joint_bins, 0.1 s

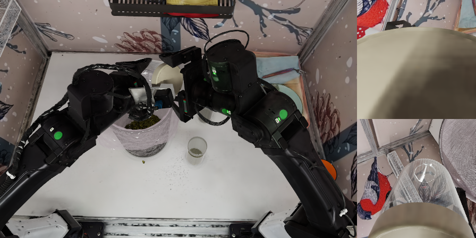R joints 43 90 119 -55 -7 103, 299 -6 458, 57 71 -43, -48 -14 -87, 95. L joints -42 76 86 -25 -5 61, 330 37 420, 78 -56 -28, -47 -24 -85, 79. Camera -24 -23 915, 44 -1 -90, 1 -100 2

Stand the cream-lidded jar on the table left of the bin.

128 128 127 129 128 129 254 128 128 128 128 128 129 102
